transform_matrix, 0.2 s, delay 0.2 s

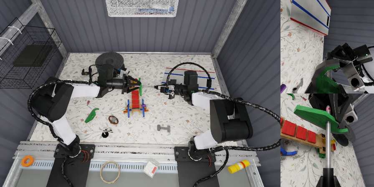R 316 -124 140, 37 87 -32, 73 -6 68, 13. L 319 -13 154, 13 -96 -23, 5 -23 97, 33. Camera -189 -47 818, 56 3 -83, 3 -100 -1
right matrix: -0.570 0.735 0.368 0.316 0.485 -0.061 0.873 -0.124 0.664 0.676 -0.321 0.140; gripper: 0.013
left matrix: 0.990 0.047 0.130 0.319 0.137 -0.226 -0.965 -0.013 -0.016 0.973 -0.230 0.154; gripper: 0.033

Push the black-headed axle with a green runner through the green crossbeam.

right matrix: -0.569 0.734 0.371 0.317 0.487 -0.063 0.871 -0.124 0.663 0.676 -0.322 0.140; gripper: 0.000
left matrix: 0.989 0.042 0.143 0.324 0.149 -0.221 -0.964 -0.029 -0.009 0.974 -0.224 0.151; gripper: 0.000
